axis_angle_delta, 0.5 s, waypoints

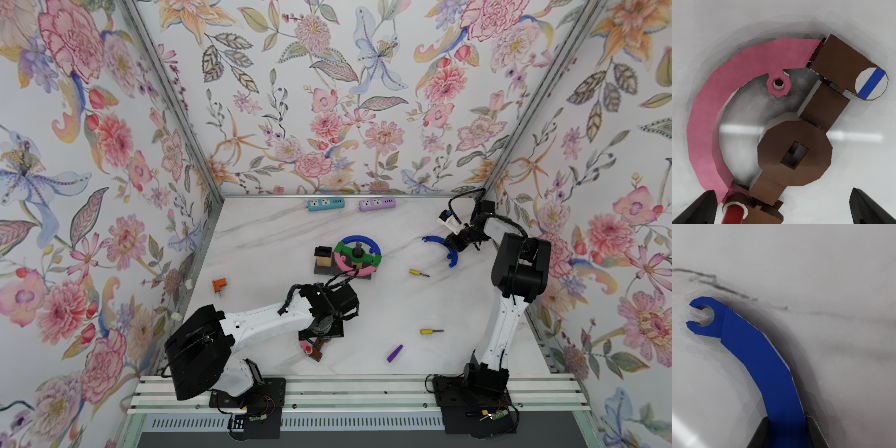R 495 -365 18, 37 33 -87, 65 -76 0, 18. L 149 107 63, 14 1 -99, 8 -100 0, 75. Camera -128 70 892, 63 -1 -77, -1 -100 0

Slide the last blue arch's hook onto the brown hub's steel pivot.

right rotation: -0.08 -0.78 0.62 0.1; gripper: 0.0
left position: 0.7 -0.7 -1.2; rotation: 0.08 -0.83 -0.55 2.1; gripper: 7.6
